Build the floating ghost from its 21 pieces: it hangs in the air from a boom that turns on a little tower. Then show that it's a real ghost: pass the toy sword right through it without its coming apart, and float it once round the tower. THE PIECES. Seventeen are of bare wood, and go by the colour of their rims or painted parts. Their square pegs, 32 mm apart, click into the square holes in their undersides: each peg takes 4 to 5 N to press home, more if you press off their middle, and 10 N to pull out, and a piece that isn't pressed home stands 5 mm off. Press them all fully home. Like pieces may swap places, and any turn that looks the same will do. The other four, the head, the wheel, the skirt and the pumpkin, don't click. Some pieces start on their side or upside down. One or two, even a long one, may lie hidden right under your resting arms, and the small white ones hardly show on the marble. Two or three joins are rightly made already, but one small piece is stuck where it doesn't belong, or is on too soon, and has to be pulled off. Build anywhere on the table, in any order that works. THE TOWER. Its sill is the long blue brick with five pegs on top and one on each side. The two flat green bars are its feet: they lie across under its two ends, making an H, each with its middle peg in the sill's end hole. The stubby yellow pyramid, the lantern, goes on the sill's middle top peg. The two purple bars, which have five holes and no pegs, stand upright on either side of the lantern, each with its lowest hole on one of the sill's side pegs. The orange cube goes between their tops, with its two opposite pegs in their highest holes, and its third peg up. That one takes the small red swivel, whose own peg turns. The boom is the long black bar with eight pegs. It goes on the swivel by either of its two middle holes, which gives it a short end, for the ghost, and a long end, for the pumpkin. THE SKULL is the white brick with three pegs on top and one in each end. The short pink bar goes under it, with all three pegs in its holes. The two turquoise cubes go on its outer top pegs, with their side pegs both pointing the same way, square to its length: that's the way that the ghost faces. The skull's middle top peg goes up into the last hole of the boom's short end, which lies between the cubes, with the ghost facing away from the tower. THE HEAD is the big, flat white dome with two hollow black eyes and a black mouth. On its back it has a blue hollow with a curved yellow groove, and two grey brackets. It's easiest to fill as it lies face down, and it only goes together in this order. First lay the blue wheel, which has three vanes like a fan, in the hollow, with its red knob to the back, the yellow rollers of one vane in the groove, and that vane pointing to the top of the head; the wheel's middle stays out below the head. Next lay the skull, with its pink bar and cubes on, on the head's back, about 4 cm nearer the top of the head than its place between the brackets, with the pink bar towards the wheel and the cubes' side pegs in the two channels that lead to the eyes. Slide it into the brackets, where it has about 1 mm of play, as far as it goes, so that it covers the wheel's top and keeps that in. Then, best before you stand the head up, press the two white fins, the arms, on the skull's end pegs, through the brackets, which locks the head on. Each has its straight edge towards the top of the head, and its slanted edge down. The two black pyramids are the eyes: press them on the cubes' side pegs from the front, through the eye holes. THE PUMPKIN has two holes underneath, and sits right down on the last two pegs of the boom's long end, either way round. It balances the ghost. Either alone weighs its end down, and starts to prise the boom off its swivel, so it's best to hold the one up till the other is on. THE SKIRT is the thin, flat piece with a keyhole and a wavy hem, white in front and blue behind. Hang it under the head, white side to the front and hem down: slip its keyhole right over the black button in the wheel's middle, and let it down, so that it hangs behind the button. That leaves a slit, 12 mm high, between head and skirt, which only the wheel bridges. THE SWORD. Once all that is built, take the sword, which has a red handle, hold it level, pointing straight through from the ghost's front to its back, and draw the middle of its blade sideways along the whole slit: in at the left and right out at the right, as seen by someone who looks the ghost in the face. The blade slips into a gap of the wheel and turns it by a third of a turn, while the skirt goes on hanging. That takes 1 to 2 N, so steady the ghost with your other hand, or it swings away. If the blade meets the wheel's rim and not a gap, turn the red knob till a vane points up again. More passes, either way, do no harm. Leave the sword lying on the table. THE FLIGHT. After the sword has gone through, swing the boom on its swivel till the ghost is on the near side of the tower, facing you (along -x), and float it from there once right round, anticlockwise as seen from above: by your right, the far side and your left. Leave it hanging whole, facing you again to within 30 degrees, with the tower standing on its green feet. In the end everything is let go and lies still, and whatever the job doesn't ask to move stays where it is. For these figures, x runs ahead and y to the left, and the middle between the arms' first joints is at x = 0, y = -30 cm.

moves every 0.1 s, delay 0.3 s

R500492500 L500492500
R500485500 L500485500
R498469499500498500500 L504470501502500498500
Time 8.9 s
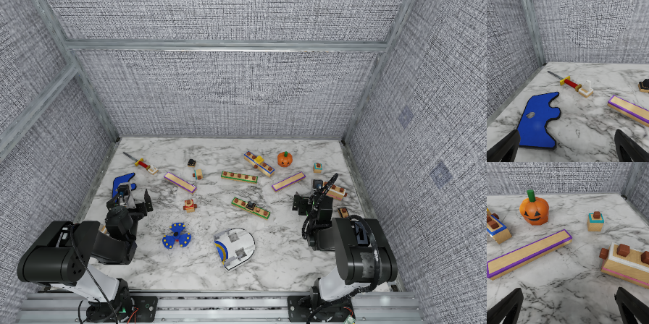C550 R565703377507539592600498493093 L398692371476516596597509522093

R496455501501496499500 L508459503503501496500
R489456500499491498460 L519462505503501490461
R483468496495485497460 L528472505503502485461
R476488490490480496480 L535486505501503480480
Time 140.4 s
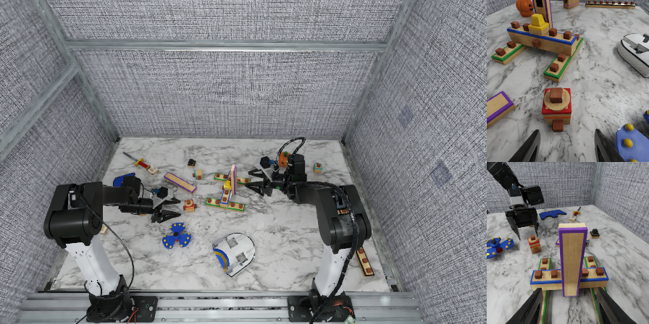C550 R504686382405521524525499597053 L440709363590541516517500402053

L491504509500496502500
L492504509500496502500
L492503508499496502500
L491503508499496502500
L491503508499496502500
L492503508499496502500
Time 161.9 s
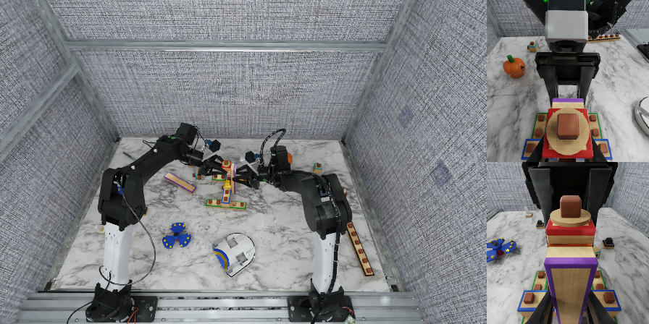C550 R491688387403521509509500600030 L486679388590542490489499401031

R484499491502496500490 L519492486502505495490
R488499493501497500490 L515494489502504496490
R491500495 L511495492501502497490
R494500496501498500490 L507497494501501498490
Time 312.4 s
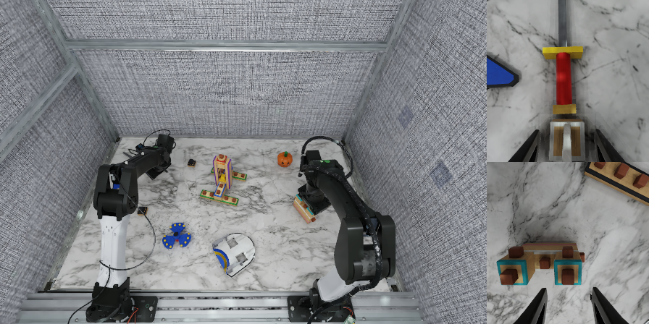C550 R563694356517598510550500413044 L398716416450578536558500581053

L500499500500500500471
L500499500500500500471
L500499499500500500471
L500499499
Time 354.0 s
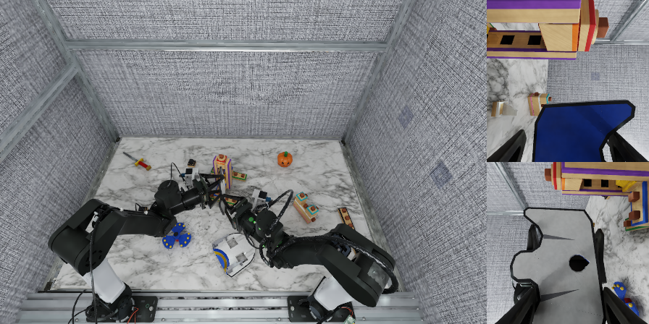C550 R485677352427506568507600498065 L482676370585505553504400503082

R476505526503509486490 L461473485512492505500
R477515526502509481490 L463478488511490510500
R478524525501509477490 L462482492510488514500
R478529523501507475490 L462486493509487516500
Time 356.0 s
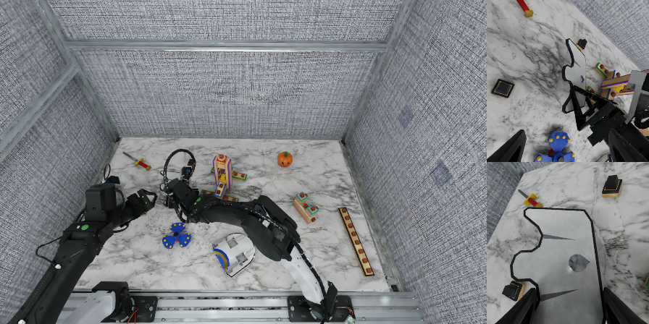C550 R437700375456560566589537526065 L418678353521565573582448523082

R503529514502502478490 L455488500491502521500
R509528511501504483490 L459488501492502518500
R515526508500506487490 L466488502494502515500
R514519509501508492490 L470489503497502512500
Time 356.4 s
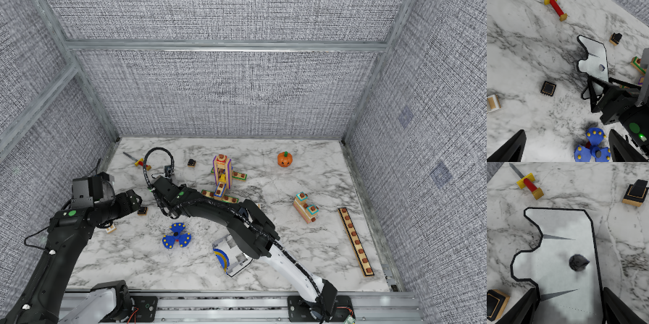C550 R428706380465567566592514536065 L404679351506579562591471529082

R512513510502509497490 L474488505499501510500
R511510510502509499490 L477487507500500509500
R510508510503509501490 L480486509502499508500
R510509510503510501490 L481486510503498507500
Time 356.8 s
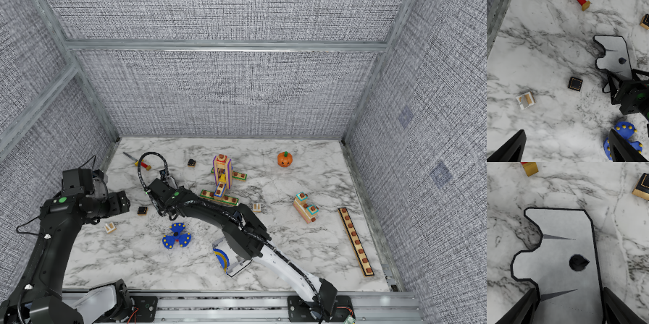C550 R428713380472572563592502539065 L395680348497587550596487527082

R509510510502510501490 L482486510504497506500
R509509510502510502490 L481486511504497505500
R509510510502510502490 L482486511504497505500
R508508510503510502490 L483486511504497505500
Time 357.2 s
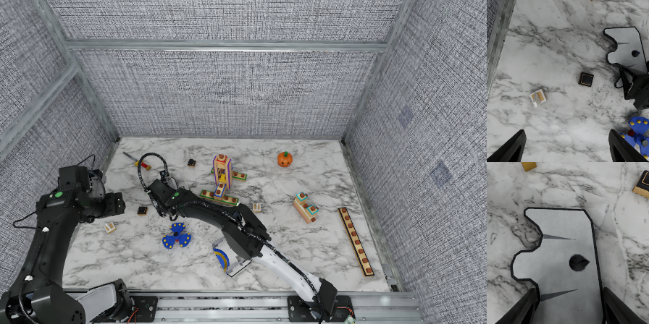C550 R428714380472572564592500540065 L391680347494590544597495523082

R509507510503510502490 L486486512506496504500
R509507510503510502490 L488486512507496503500
R508507510502510502490 L489486512508495502500
R508508510502509502490 L490486513508495502500
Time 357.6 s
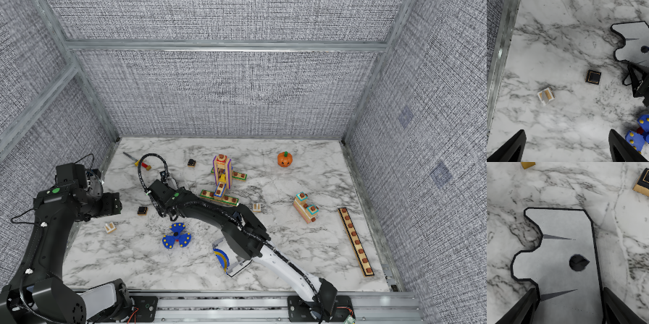C550 R428715380473572563592500540065 L389680347492591540598499522082

R508507510502509502490 L490486514508495502500
R508506510502509502490 L490486514508495502500
R508506510502510503490 L490486514509495502500
R508506510502510503490 L491485514509495502500
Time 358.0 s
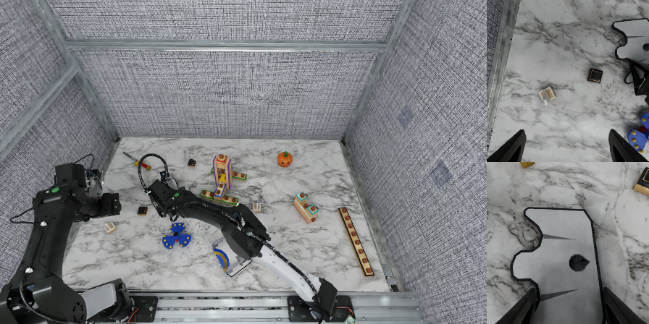C550 R428715380473572564592499540065 L388680346492592539598499521082

R508506510502510503490 L490485514509494502500
R508506510502510503490 L490485514509494502500
R508506510502510503490 L490485514509494502500
R508506509502509502490 L491485514509494502500
R507506507501507502490 L491485514509495502500
R505505504501505501490 L491486514509495502500
R504503503500504501490 L492488513508495502500
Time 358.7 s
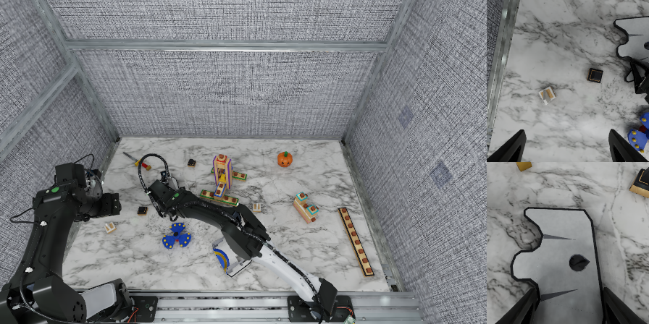C550 R429715381474571565593500537065 L388680346492592539598499521082

R504502503500503501490 L492488513508495502500
R504502503 L492488513508495502500
R504502503 L493488513508496501500
R504502503 L493488513508496501500
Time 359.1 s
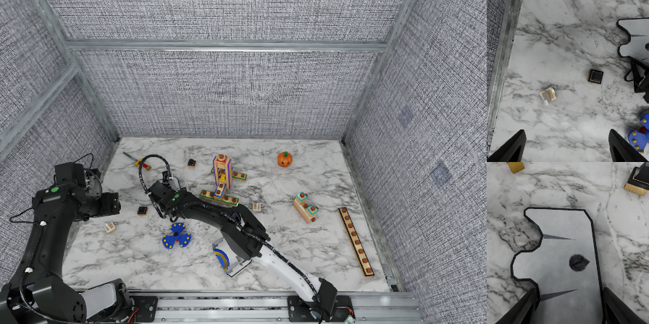C550 R429716382476570567594500534065 L388680346491591540598500521082

R504502502 L493489512508496501500
R503501502 L494490510507497501500
R504501502 L495491509506497501500
R504501502 L495491509506497501500
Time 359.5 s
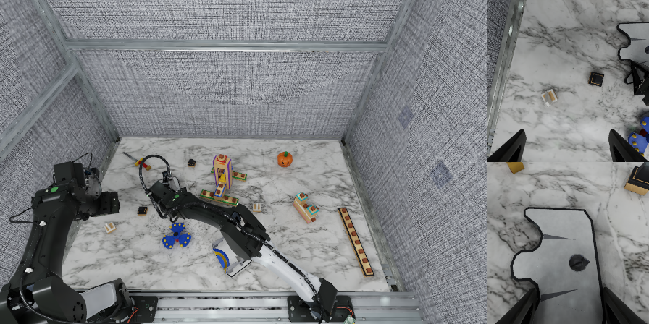C550 R429716382475570567594500534065 L387679347491591541597500523082

R504501502 L495491508506497501500
R504501501 L495492509506497501500
R504501502500502500515 L495491509506497501500
R503501501500502500515 L495491508506497501500
R503501501500502499513 L496492508505497501500
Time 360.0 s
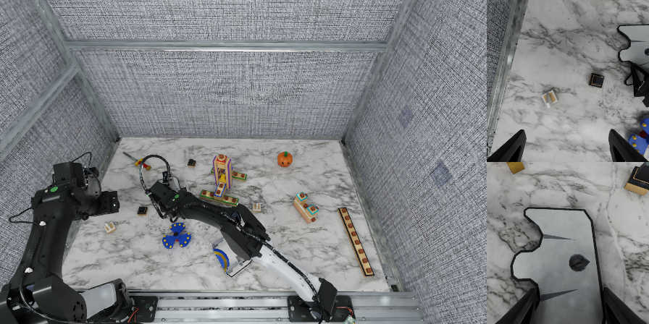C550 R429716382475570567594500534065 L387679347490590541597500523082

R503501501 L496492508505497501500
R503501501 L496492508505497501500
R503501501 L496492508506498501500
R503501501 L496491508506498501500
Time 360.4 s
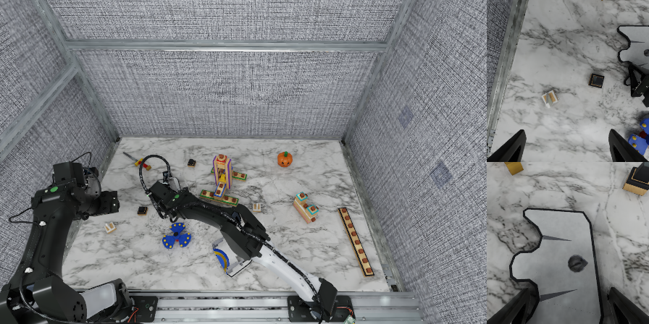C550 R430716382476570567594500533078 L387679347490590542597500523082

R503501501 L496492508505498501500
R502500501 L496492508505498501500
L496492508505498501500
R502496497 L496492508505498501500
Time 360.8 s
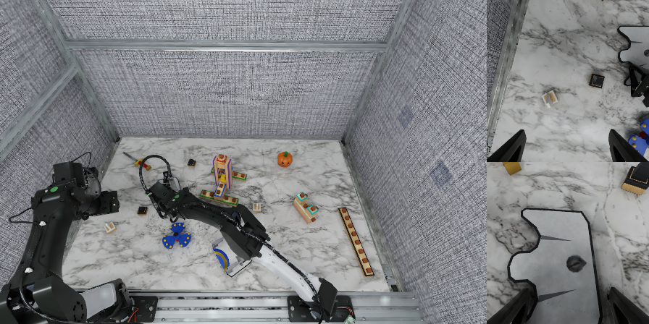C550 R430716382477570568595500533078 L387679347490590542597500524082

R503493493499499500500 L496492508505498501500
R506482483 L496492508505498501500
R509469474499498500500 L496492508505498501500
R512454461497494498462 L497494506504498500500
R510440454496492499462 L498496503503499500500
R509437453495491500474 L499498502
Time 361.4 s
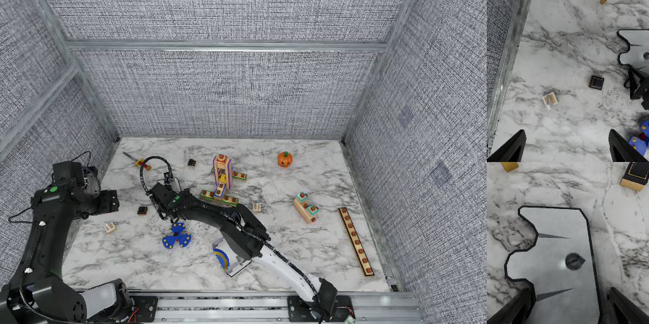C550 R431717381477570567595500532078 L387678348489590543597500524082

R508440455495490501475 L499498501
R510450456493490500477
R510469467494492499500
R512481463492491497500
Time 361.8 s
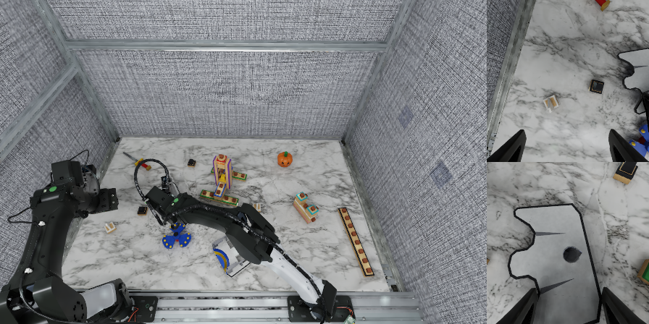C550 R435706368477574563593497538053 L386677349489589545597500525082

R500500500500500500500
R500500500500500500500
R497496504
R498495500
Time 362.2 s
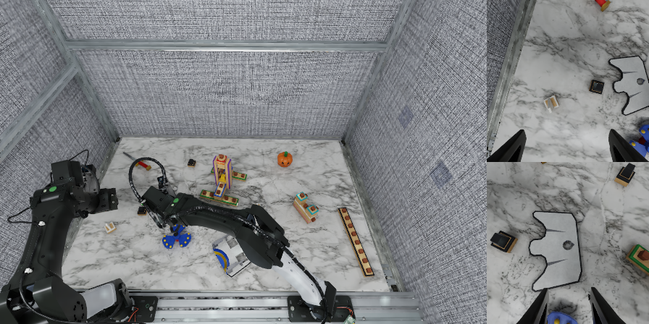C550 R436698360474576559590498543041 L386677349489589545597500525082

R498495501
R499495501
R499495501
R499495501
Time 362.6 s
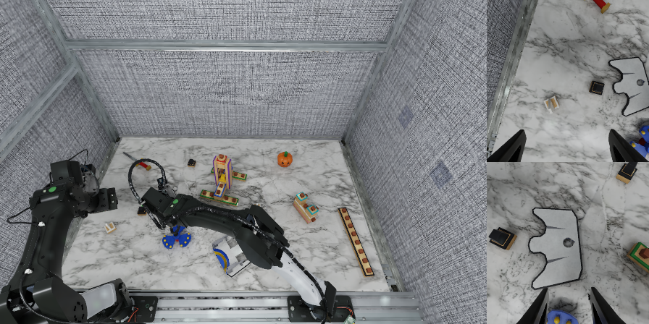C550 R436699360474576559590498543041 L386677350488588546597500525082

R499495501
R499495501
R501492494499498501500
R503489486498497500500
R508487472496494499500
R512485460493491498500
R512480456492490499500
R509480456492489500500
R511488460492490499500
R513497463492491497500
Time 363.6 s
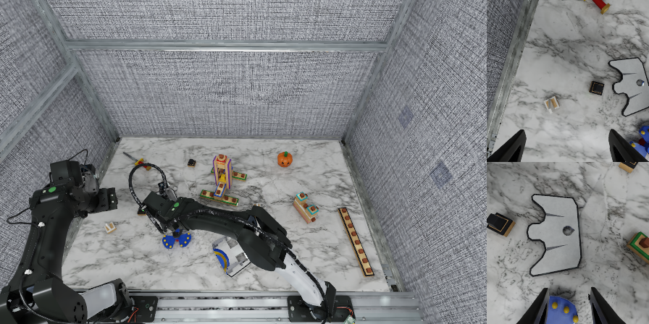C550 R439700354474579556589496546041 L386676350488588546597500525082

R511500469493492497500
R509500473494493498500
R508498476495494499500
R508496479495494499500
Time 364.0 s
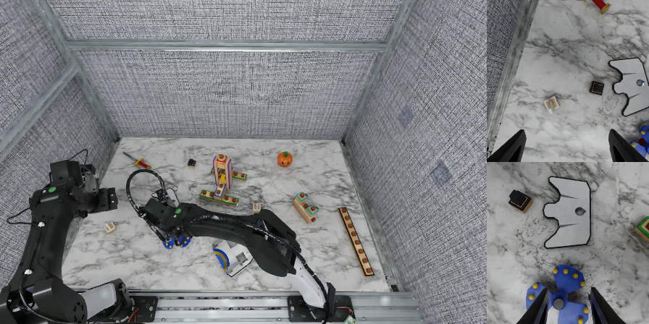C550 R440698344471582549585498553041 L386676350488588546597500525082

R506494481496494500500
R505493482496495501500
R504493484497495501500
R503493484497495501500
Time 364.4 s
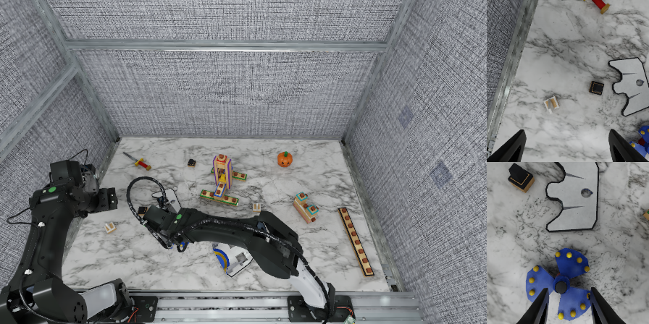C550 R442701339472585545583498556041 L386676350488588546597500525082

R502493484497495502500
R502492486497496502500
R501490488498496502500
R500488491498497502500
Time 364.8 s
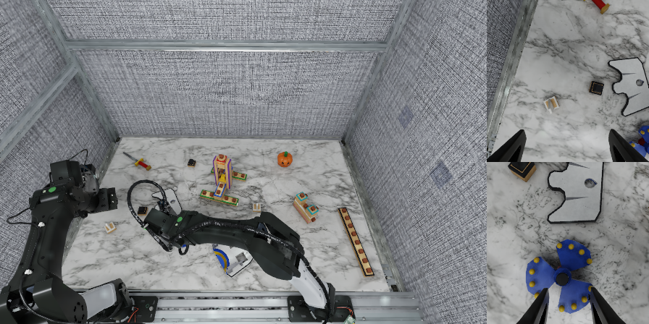C550 R443702337472586543582498557041 L386676350488588546597500525082

R501488491498497502500
R501488492498497502500
R501488492498497502500
R501488492498497502500
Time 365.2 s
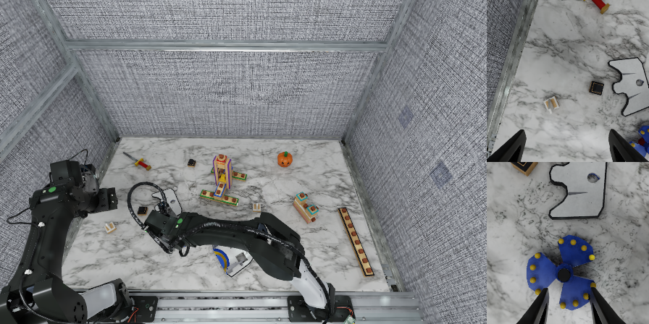C550 R444703336472586542581498558041 L386676350488588546597500525082

R501488492498497502500
R501488492498497502500
R502490493499497502500
R502495494
R502501496
R501504498
R501505498
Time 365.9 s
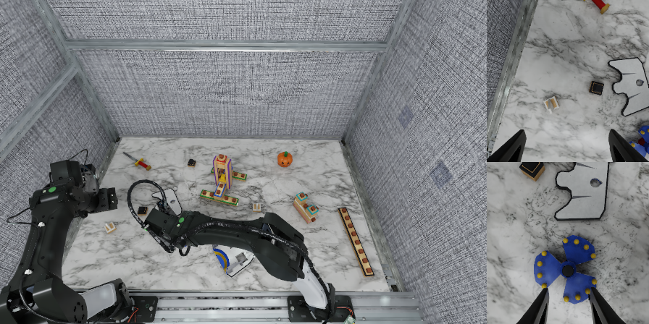C550 R443699334469586541580501559041 L386676350488588546597500525082

R501505499
R501505499
R501504499
R501504499
R501504499
R501504499
R501504499
R501504499
R500503499
R500503499
R500502499
R500502500
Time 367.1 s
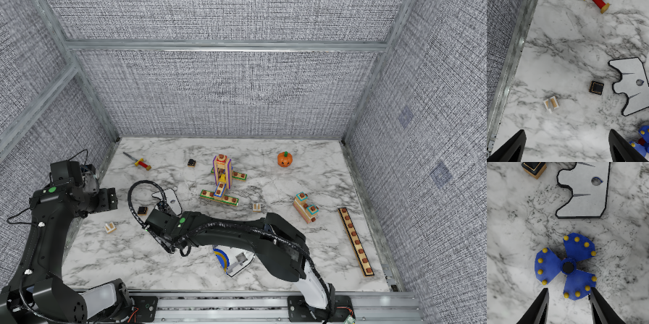C550 R444699334469586541580501560041 L386677349488588546597500525082

R500503500
R501505499499500499500
R501506499
R500505499
R500505500
R500504500
R500504500
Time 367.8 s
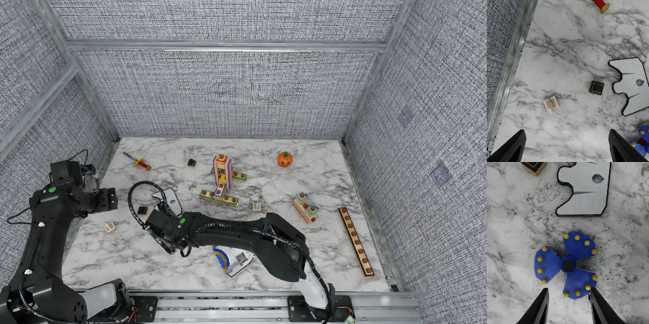C550 R444700333469586540580501560041 L386677349488588546597500525082

R500504500
R500504500
R500504500
R500504500
R499503500
R499503501
R499502501
R499502501
R499502500
R499502501
R499502501
R499502501
R499503501
R499503501
R499502501
R499502501
R499502501
R499502501
R499502500
R499502501
R499502501
R499502501
R497509503500501499500
R495516506
R495516506
R494519508
R494516508
R494515508
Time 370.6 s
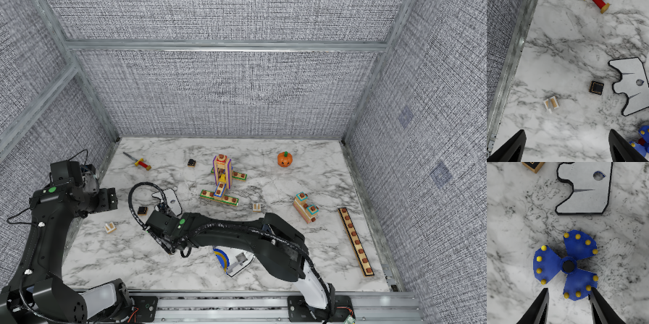C550 R444702333470587540580500560041 L386677349488588546597500525082

R494515508
R495513508
R496513509
R496512509
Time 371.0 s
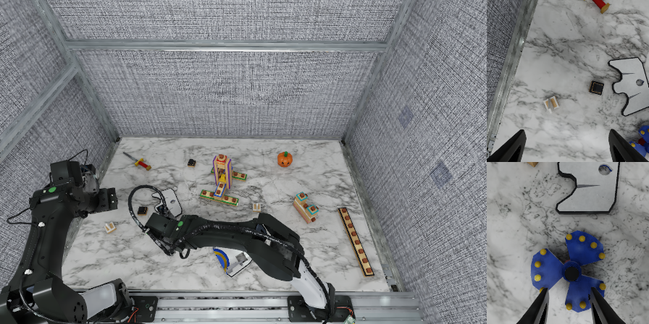C550 R442706334470587539580500561041 L386677349488588546597500525082

R496512509
R496510508
R496508507
R497505506
